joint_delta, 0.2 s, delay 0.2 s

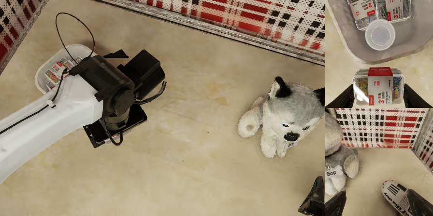R joints 2 91 16 63 3 -2, 381 -303 113, 98 -3 -21, -2 -100 4, 90. L joints -24 112 95 -72 -12 -74, 358 185 112, 9 17 -98, 77 -63 -4, 68. Camera 150 -1 782, 39 14 -91, 33 -94 0

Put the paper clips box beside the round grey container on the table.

L415471426555493452490
